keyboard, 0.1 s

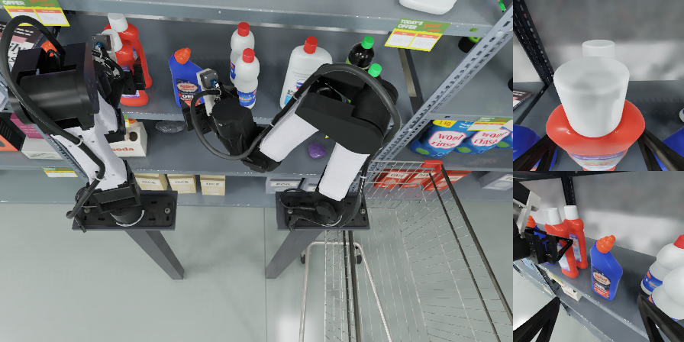R -74 671 506, -50 22 84, 86 0 52, 90. L -286 688 610, -3 23 97, 100 0 3, 91. Camera 476, 8 90 42, 100 -9 0

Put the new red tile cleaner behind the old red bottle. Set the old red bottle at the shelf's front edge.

L> d7 r1 s5 e4
